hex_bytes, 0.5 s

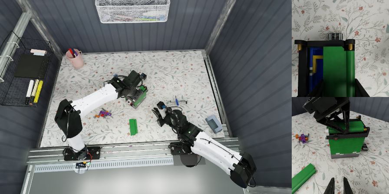R 52 830 345, -68 36 64, 69 0 72, 14. L -49 821 456, 26 88 40, 78 6 -62, 44. Camera 965, 0 89 46, 100 0 0

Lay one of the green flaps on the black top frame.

800800800800800800DAE82F81382A82E7FE81AA34
